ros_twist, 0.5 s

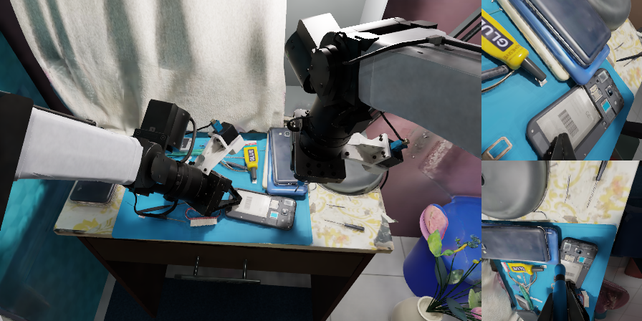R 364 -68 119, 17 12 -98, -99 -1 -17, 12. L 365 41 23, 19 -68 -71, -64 -64 44, 0. Camera 50 -4 546, 61 6 -79, 8 -100 -2

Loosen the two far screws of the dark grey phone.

right_twist: {linear: {x: 0.003, y: 0.001, z: 0.000}, angular: {x: 0.00, y: -0.01, z: 0.00}}
right_gripper: {position: 0.000}
left_twist: {linear: {x: -0.002, y: -0.002, z: -0.004}, angular: {x: 0.00, y: -0.01, z: -0.01}}
left_gripper: {position: 0.000}
